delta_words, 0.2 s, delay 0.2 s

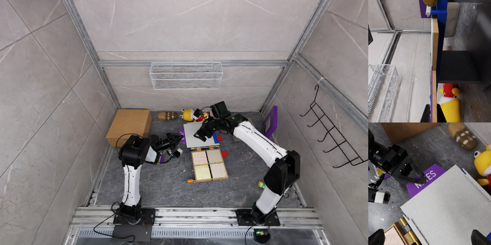R 84 655 501, -57 74 36, 53 0 85, 92. L -19 782 540, 90 0 43, 0 100 0, 4. Camera 892, 0 76 65, 100 0 0

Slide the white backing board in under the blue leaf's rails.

R right 0 tipaway 0 open 1 L right 23 down 1 away 3 tipaway 0 close 4
